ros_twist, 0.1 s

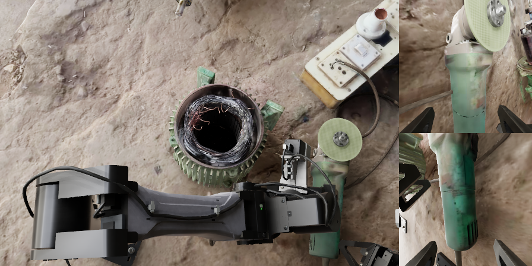R 155 -263 75, 30 62 -73, 13 -78 -61, 70. L 224 -158 81, 52 -46 -72, 13 -79 60, 78. Camera 44 10 815, 28 11 -95, 35 -94 0

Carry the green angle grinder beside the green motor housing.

right_twist: {linear: {x: 0.000, y: 0.000, z: 0.000}, angular: {x: 0.00, y: 0.00, z: 0.00}}
right_gripper: {position: 0.069}
left_twist: {linear: {x: 0.002, y: 0.000, z: 0.003}, angular: {x: -0.01, y: -0.01, z: -0.04}}
left_gripper: {position: 0.080}
